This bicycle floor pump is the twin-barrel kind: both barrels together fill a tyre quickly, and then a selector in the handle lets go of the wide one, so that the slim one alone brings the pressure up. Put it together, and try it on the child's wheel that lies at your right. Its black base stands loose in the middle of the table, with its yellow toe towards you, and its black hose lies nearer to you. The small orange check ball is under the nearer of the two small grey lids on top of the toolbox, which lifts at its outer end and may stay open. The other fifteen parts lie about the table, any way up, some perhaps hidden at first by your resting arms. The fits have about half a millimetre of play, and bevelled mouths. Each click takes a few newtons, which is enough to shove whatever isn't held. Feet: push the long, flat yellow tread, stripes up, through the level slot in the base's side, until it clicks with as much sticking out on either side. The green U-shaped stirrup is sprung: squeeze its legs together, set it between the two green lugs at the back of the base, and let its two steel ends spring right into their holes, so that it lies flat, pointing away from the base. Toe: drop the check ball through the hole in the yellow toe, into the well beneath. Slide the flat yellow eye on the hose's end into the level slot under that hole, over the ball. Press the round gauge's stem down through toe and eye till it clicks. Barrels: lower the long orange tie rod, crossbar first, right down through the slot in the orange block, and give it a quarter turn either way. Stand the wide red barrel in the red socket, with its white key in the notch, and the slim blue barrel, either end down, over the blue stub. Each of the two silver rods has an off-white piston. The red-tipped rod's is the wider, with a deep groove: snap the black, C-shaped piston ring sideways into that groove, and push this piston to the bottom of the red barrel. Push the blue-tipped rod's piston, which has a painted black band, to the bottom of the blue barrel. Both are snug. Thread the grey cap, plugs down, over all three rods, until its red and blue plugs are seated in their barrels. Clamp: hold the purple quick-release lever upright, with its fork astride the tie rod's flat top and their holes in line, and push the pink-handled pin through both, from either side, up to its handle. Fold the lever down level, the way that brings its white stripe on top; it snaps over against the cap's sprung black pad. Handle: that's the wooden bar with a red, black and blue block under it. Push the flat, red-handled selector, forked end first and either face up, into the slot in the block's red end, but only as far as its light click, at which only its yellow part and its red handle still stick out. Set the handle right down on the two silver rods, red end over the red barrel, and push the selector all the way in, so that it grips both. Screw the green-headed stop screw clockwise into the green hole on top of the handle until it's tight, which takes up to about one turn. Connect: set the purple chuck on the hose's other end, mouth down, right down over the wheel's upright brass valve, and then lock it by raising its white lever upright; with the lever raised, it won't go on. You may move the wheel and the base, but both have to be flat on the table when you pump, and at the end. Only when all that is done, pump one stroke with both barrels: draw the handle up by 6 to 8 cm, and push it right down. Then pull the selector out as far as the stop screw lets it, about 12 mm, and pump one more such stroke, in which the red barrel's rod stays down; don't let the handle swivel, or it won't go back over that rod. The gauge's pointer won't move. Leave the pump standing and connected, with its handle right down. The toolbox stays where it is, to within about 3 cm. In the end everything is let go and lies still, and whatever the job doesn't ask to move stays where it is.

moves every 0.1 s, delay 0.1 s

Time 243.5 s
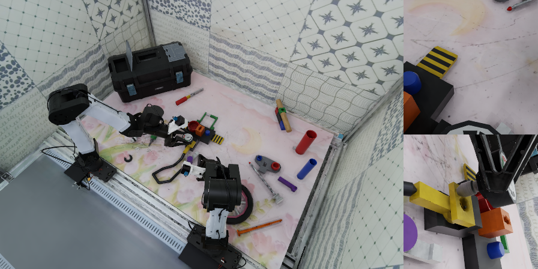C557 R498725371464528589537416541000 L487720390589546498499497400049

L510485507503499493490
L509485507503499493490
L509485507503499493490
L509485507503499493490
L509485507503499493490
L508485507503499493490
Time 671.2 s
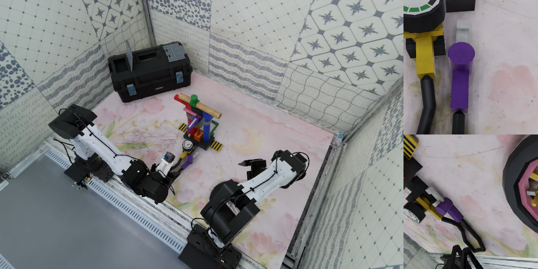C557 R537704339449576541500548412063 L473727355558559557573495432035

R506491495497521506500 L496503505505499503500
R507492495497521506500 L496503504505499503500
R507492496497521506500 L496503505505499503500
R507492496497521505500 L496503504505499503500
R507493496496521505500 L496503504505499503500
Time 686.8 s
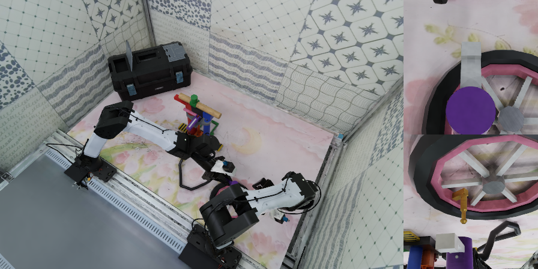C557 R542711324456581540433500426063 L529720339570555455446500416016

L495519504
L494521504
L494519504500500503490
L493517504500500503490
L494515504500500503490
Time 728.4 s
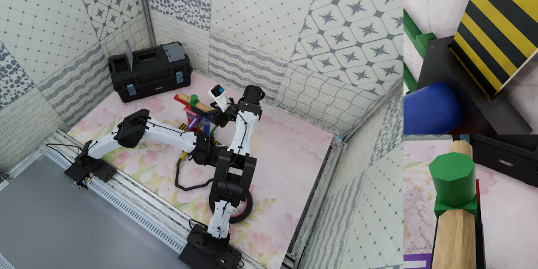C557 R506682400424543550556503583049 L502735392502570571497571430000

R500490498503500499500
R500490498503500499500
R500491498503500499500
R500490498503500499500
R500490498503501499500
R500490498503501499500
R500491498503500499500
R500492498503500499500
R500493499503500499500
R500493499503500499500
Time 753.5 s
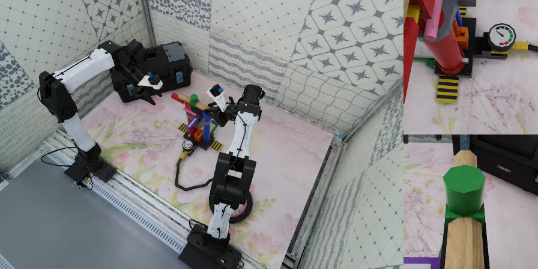C557 R506680399425542551555498583024 L455684410558577474452507413043

R508537496485506495490 L506507461511490505460
R508538496485506495490 L511508468510490504478
R508538496485506495490 L519511473510488503500
R508538496485506495490 L525514477511486502500
R508538496485506495490 L529518474510486501500
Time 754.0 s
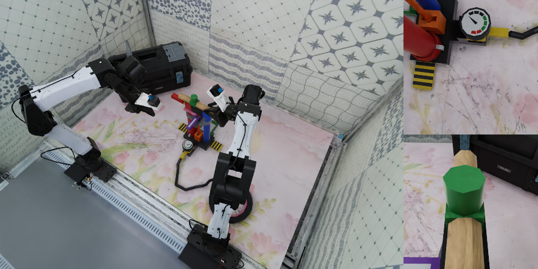C557 R506680399425542551555498583024 L455689394549587491456515411000

R508538496485506495490 L533518476510485500500
R508538496485506495490 L537516480510484498500
R508538496485506495490 L539517480510484497500
R508537496485506495490 L541521478509484498500
R508538496485506495490 L540524476509484499500
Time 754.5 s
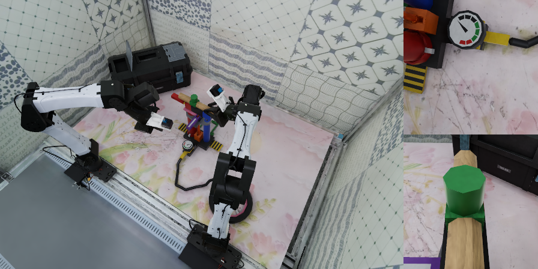C557 R506680399425542551555498583024 L463697383541591509464526410000

R508538496485506495490 L539523475509484498500
R508538496485506495490 L540521476509484497500
R508538496485506495490 L543518476509484496500
R508538496485506495490 L544515477509485495500
R508538496485506495490 L545517482511485496500
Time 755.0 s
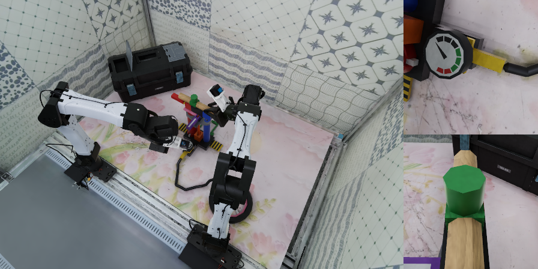C557 R506680399425542551555498583024 L474709374530591529474537411000

R509538496485506495490 L544520487513484497500
R508538496485506495490 L534516492510486497500
R508537496485506495490 L530517502511486499500
R508538496485506495490 L528516510513486501500
R508538496485506495490 L526513508510489500500
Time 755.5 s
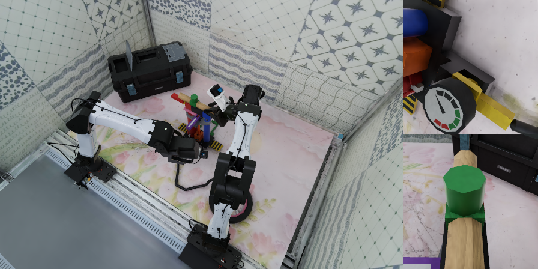C557 R506680399425542551555498583024 L487716374522585548486551415000

R508538496485506495490 L522517513511489502500
R508538496485506495490 L517516518511490503500
R508538496485506495490 L521514520512490503500
R508538496485506495490 L514512513508493502500
R508538496485506495490 L510511508507494502500
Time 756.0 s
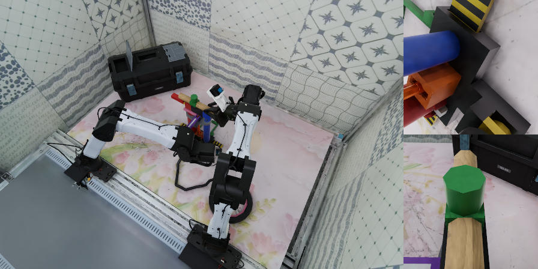C557 R506680399425542551555498583024 L496721382511578562493562422000

R508538496485506495490 L508510505506495502500
R508538496485506495490 L512510505506495501500
R508538496485506495490 L509513505506495501500
R508538496485506495490 L506513504505496502500
R508538496485506495490 L506511502504497501500
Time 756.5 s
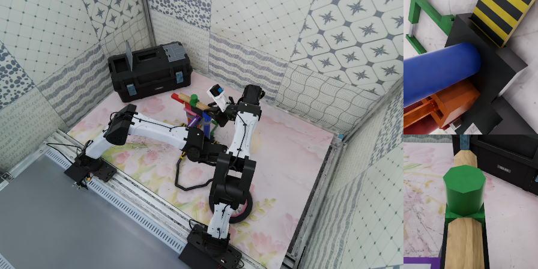C557 R506680399425542551555498583024 L499722386505574568495568427000

R508537496485506495490 L507510500504497500500
R508538496485506495490 L507511500504497500500
R508538496485506495490 L507512500504497500500
R508538496485506495490 L505512498503498500500
R508538496485506495490 L503510496
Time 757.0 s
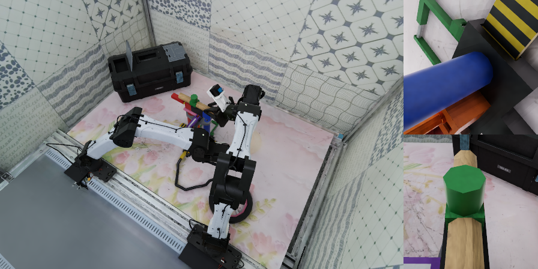C557 R506680399425542551555498583024 L501723389502571571496571430000

R508537496485506495490 L503509494
R508538496485506495490 L503508493
R508538496485506495490 L504508492
R508538496485506495490 L504509492
R508538496485506495490 L504509492
R508538496485506495490 L504509492
R508538496485506495490 L504510492
R508538496485506495490 L504509492
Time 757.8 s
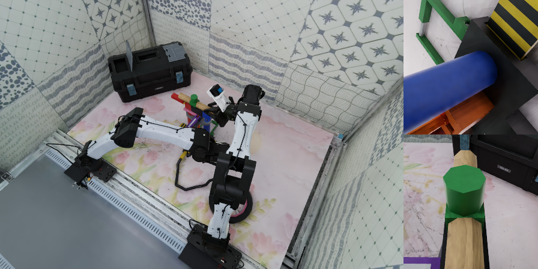C557 R506680399425542551555498583024 L500723389501570572496572430000

R508537496485506495490 L504509494
R508537496485506495490 L504507494
R508537496485506495490 L504506494
R508538496485506495490 L503506494
R508538496485506495490 L503506494
R508538496485506495490 L503507494
R508538496485506495490 L503507494
R508538496485506495490 L503507494
R508538496485506495490 L503507494
R508537496485506495490 L503507494
R508537496485506495490 L503506494
R508538496485506495490 L503504495
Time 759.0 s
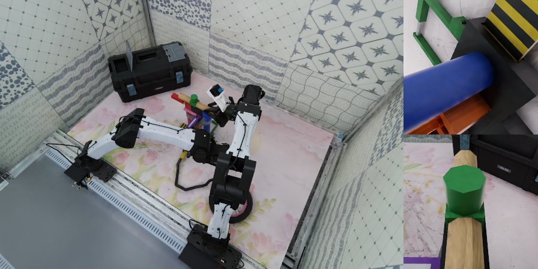C557 R506680399425542551555498583024 L500725389500570572497572430000

R508538496485506495490 L503502496
R508537496485506495490 L503501497
R508538496485506495490 L502501498
R508538496485506495490 L502500498
R508538496485506495490 L504507501
R508537496485506495490 L504514505499501499500
R508537496485506495490 L504519507
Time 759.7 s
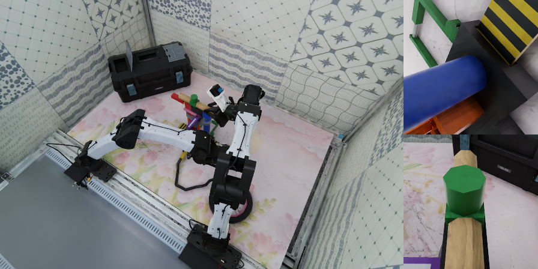C557 R506680399425542551555498583024 L501726389502570572499572430000

R508538496485506495490 L503522508499502500500
R508538496485506495490 L502519507
R508538496485506495490 L502516506
R508538496485506495490 L502513504
R508537496485506495490 L502513504
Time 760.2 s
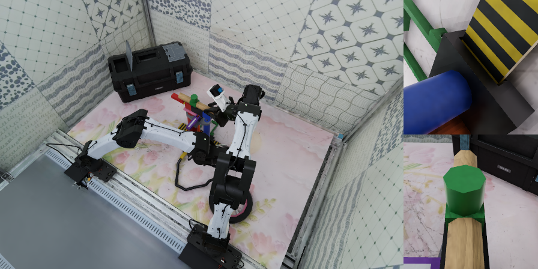C557 R506680399425542551555498583024 L502732390503570571499571430000

R508538496485506495490 L500514504
R508538496485506495490 L499515504
R508538496485506495490 L496519501498501504500
R508538496485506495490 L494522498496501505500
R508537496485506495490 L491525495494501506500
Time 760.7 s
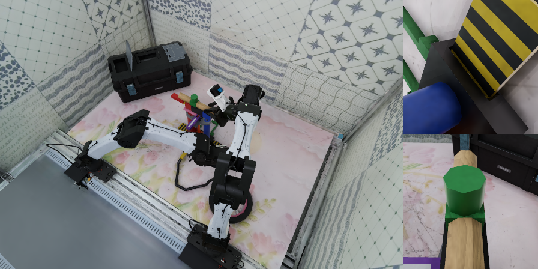C557 R506680399425542551555498583024 L502735391503570571498571430000

R508538496485506495490 L490526493492501507500
R508537496485506495490 L490526493491501506500
R508538496485506495490 L488530491490500508500
R508538496485506495490 L487534490489500508500
R508538496485506495490 L486536489488500509500
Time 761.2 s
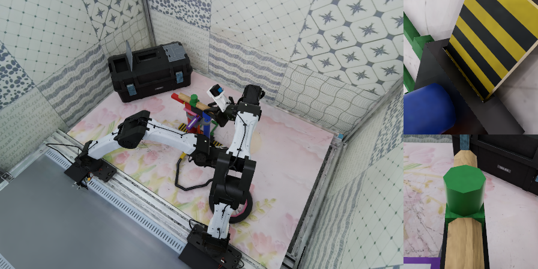C557 R506680399425542551555498583024 L502735391503569572498572431000

R508538496485506495490 L487537489488500509500
R508538496485506495490 L485539488487500509500
R508538496485506495490 L485542487486500510500
R508537496485506495490 L484544486485500511500
R508538496485506495490 L482547485484500511500
R508538496485506495490 L482548484484500511500
R509538496485506495490 L482548484484500511500
R508538496485506495490 L481548485484500512500
R508537496485506495490 L481548485484500512500
R508537496485506495490 L481548485484500512500
R508538496485506495490 L482548485484500512500
R508538496485506495490 L482548484484500512500
R508538496485506495490 L482548484484500512500
R508538496485506495490 L482548484484500511500
R505524497490504497490 L482548484484500511500
R501511499495502498490 L482548485484500511500
R500501500498501499490 L481548484484500512500
R498492500501500501490 L481548485484500512500
R497484500503499501490 L481548485484500512500
R496476500506498501490 L482548484484500512500
R495468500507498502490 L482548484484500512500
R495460500508498502490 L482548484484500511500
R495453499508498502490 L482548484484500511500
R494446499509497502490 L482548484484500511500
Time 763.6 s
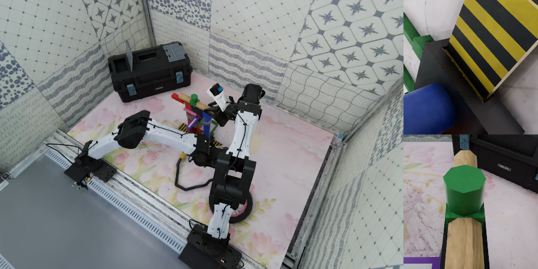C557 R506678398426543551556500583024 L502735391503569572498572431000

R494442499509497502490 L481548485484500512500
R493443499509496503490 L481548485484500512500
R493447498508496503490 L481548484484500512500
R493452498507496504490 L481548485484500512500
R493462498506496504490 L482548484484500512500
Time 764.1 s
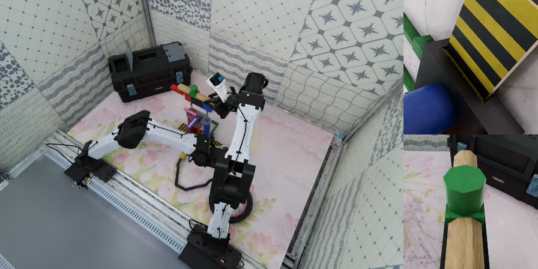C557 R506665399426543552557497582024 L502735391503569572498572431000

R493469498507496504490 L482548484484500512500
R493475499507496504490 L482548485484500511500
R494477500507496504490 L482548484484500511500
R494477500507496504490 L482548485484500511500
R494477500508496504490 L481548485484500512500
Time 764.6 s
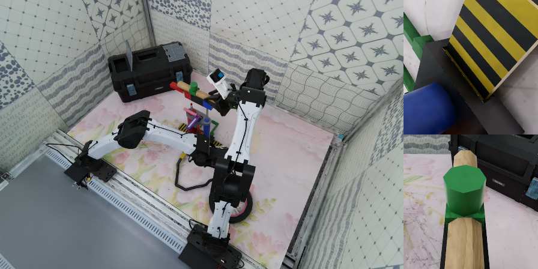C557 R506663398426544552557498582024 L502735391503569572498572431000

R494477500508496504490 L481548484484500512500
R494477500508496504490 L481548485484500512500
R494477500508496504490 L482548485484500512500
R494477500508496504490 L482548484484500512500
R494477500508496504490 L482548484484500511500
R494478500508496504490 L482548484484500511500
R494480500507496504490 L482548484484500511500
R494484500506497503490 L481548485484500512500
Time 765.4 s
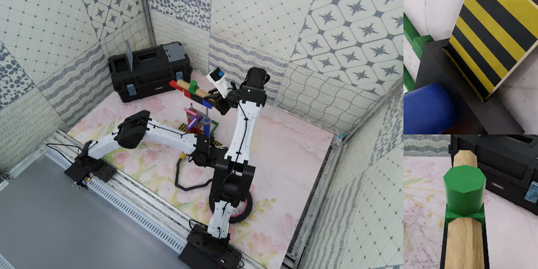C557 R505660398426542552556496583024 L502735391503569572498572431000

R495487500505497503490 L481548485484500512500
R496488500505497503490 L481548484484500512500
R496488500505497502490 L481548484484500512500
R496488500505497502490 L482548485484500512500
R496489500505497502490 L482548484484500511500
R496491500504497503490 L482548484484500511500
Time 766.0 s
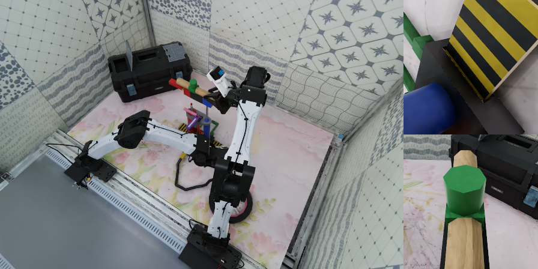C557 R505659398426541553556495583024 L502735391503569572498572431000

R496491500504497503490 L482548484484500511500
R496492500504497503490 L481548485484500512500
R496492500504497503490 L481548485484500512500
R496492500504497503490 L481548485484500512500
R496492500504497503490 L482548484484500512500
R500502500499499501490 L482548485484500512500
R505514501495501500490 L482548485484500511500
R507525501493503499490 L482548484484500511500
R508535501491504498490 L482548484484500511500
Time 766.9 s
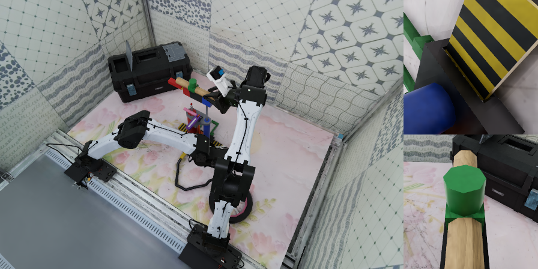C557 R505659398425540552555496583024 L502735391503569572498572431000

R508545501490503498490 L481548485484500512500
R508550500490504498490 L481548484484500512500
R507551499491504497490 L481548484484500512500
R507547498492504496490 L482548485484500512500
R507538498494504495490 L482548485484500511500
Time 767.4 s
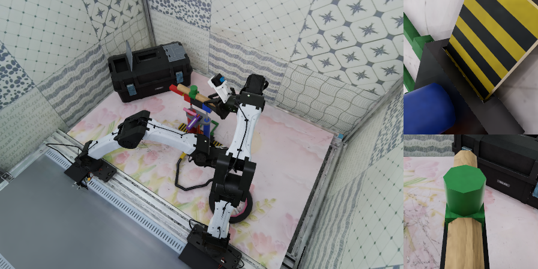C557 R505671399423540550555502584024 L502735391503569572498572431000

R507532497495504494490 L482548485484500511500
R507532496494505494490 L482548484484500511500
R507532496493505494490 L481548484484500512500
R507530496493505494490 L481548485484500512500
R507526496493505493490 L481548485484500512500
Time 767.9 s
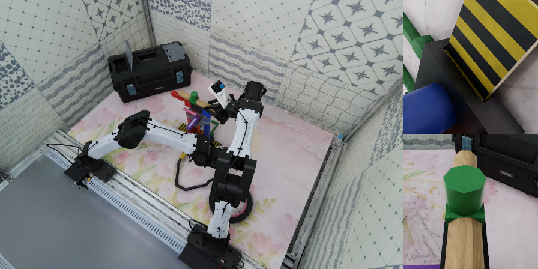C557 R506677399423541550555502583024 L502735391503569572498572431000

R507526496492505493490 L482548484484500512500
R507527495492505493490 L482548484484500512500
R507529495491505493490 L482548484484500511500
R508532495491505493490 L482548484484500511500
R508531495491505493490 L482548484484500511500
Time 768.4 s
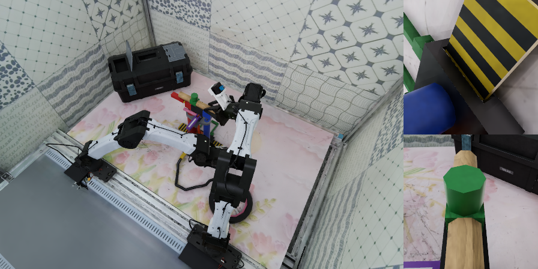C557 R506679399423541550555502583024 L502735391503569572498572431000

R508530495491505493490 L481548485484500512500
R508527495491505493490 L481548485484500512500
R508527495491505493490 L481548485484500512500
R508527495491505493490 L481548485484500512500
R508527495491505493490 L482548485484500512500
R508527495491505493490 L482548484484500512500
R508527495491505493490 L482548484484500511500
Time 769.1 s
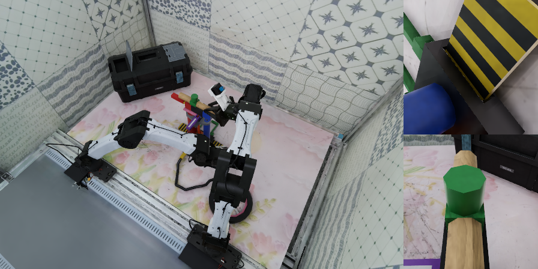C557 R506680399424541550555502583024 L502735391503569572498572431000

R508526495491505493490 L482548484484500511500
R508526496491505494490 L482548484484500511500
R508526497490505494490 L481548485484500512500
R508526497490505495490 L481548485484500512500
R508525497490505495490 L481548485484500512500
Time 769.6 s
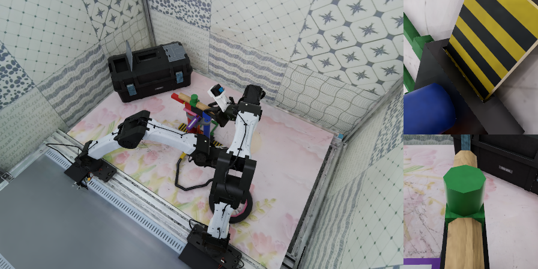C557 R506680399424541550555500583024 L502735391503569572498572431000

R503513498495503496490 L481548485484500512500
R498500499501500497490 L482548485484500512500
R497491499503499498490 L482548485484500512500
R496483499506498499490 L482548484484500511500
R495475499507498499490 L482548484484500511500
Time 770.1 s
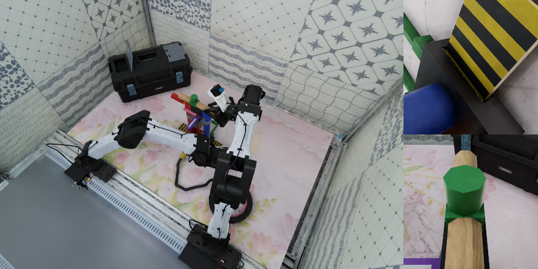C557 R506680399424541551555499583024 L502735391503569572498572431000

R494467499508497500490 L482548484484500511500
R494459498508498500490 L481548485484500512500
R495451498509498500490 L481548485484500512500
R495447498509498500490 L481548485484500512500
R494443498509497500490 L482548485484500512500
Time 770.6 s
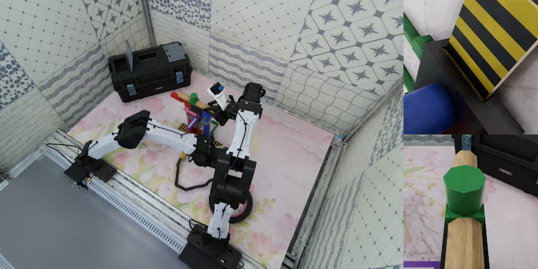C557 R505675399424542551555499583024 L502735391503569572498572431000

R494443498508497501490 L482548484484500512500
R494447497507497501490 L482548485484500511500
R495461498506497501490 L482548484484500511500
R495475499505497502490 L482548485484500511500
R495483500504497502490 L481548485484500512500
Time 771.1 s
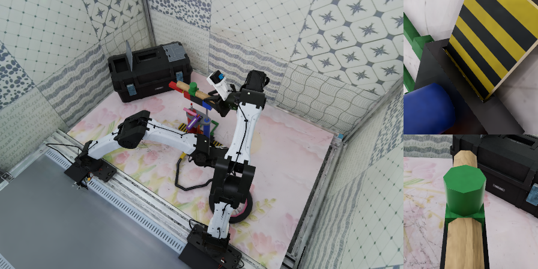C557 R505662398425541552555495583024 L502735391503569572498572431000

R495484501505497502490 L481548485484500512500
R495485501505497502490 L481548485484500512500
R496485501505498502490 L481548484484500512500
R496485501505498502490 L482548484484500512500
R496485501505497502490 L482548485484500511500
R496485501505497502490 L482548484484500511500
R496485501505497502490 L482548484484500511500
R496484501505498502490 L481548485484500512500
R496484501505498502490 L481548485484500512500
R496485501505498502490 L481548485484500512500
R496485501505497502490 L482548484484500512500
R495485501505497502490 L482548485484500512500
R496484501505498502490 L482548484484500511500
R496484501505498502490 L482548484484500511500
R496485501505498502490 L482548484484500511500
R496485501505497502490 L481548484484500512500
R496485501505497502490 L481548485484500512500
R496485501505498502490 L481548485484500512500
R495485501505498502490 L482548484484500511500
R496485501505498502490 L482548484484500511500
R496485501505497502490 L481548485484500512500
R496485501505497502490 L481548485484500512500
R500495502501499501490 L481548485484500512500
R504505502498501500490 L482548484484500512500
R505515503496502499490 L482548485484500512500
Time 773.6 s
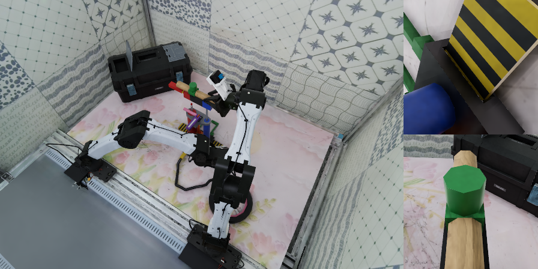C557 R505663398425541551555496584024 L502735391503569572498572431000

R507524503494503499490 L482548485484500511500
R507532503494503498490 L482548485484500511500
R507535504495503498490 L482548484484500511500
R507530504497503497490 L481548485484500512500
R507524504499503497490 L481548485484500512500
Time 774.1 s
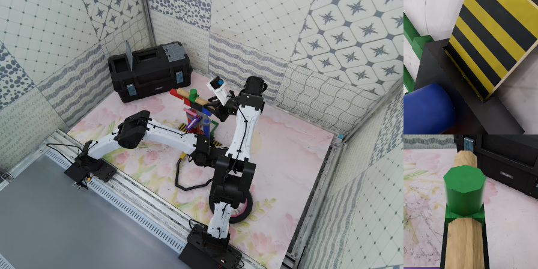C557 R505673397425544549555502583024 L502735391503569572498572431000

R506519504500503497490 L481548484484500512500
R506519502499503497490 L482548484484500512500
R506517501498503497490 L482548484484500511500
R507514501498503497490 L482548484484500511500
R507516499496503496490 L482548485484500511500
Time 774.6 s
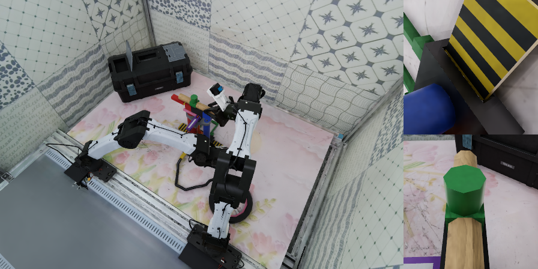C557 R506679399425543550555500583024 L502735391503569572498572431000

R506515498495503497490 L481548485484500512500
R506518497493504497490 L481548485484500512500
R506521496492504496490 L481548485484500512500
R507523496491504496490 L481548484484500512500
R508526496490505496490 L481548484484500512500
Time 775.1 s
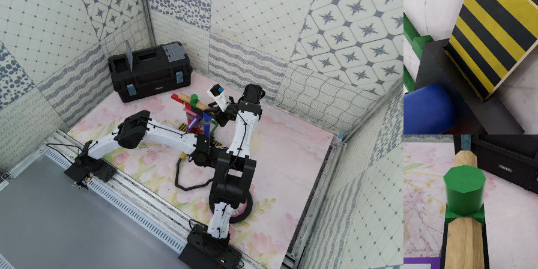C557 R506680399424542550555499584024 L502735391503569572498572431000

R508528496490505495490 L482548485484500511500
R508528496490505495490 L482548484484500511500
R508527497489505495490 L482548485484500511500
R508528497489505495490 L481548485484500512500
R508527497489505495490 L481548485484500512500
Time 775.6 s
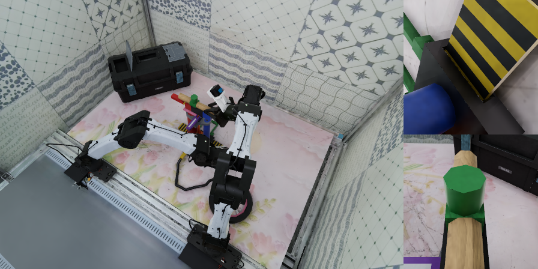C557 R506680399424541551555498584024 L502735391503569572498572431000

R508528497488505495490 L481548485484500512500
R508527497489505495490 L481548484484500512500
R508527497489505495490 L482548484484500511500
R508527497488505495490 L482548485484500511500
R503513498495502498490 L487534488488500509500
R496499500501499501490 L491521491493500506500
R497500500501499500535 L496508495497500502500
R497500499500499500535 L502495500501500499500
R498497499499499500528 L501484494
R498494499 L500472487
R508487494 L498463479499500499540
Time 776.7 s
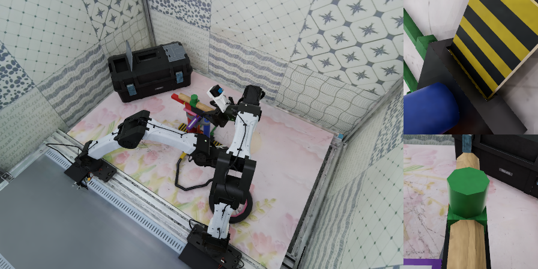C557 R505680398424540550554498584057 L503732391503569572499572431000

R517480490499501500500 L494460473498501498540
R517481490 L491469479498501500536
R520484488 L488471475495501494511
R518485485 L488467469491501487506
R516485486 L489468469490501484500
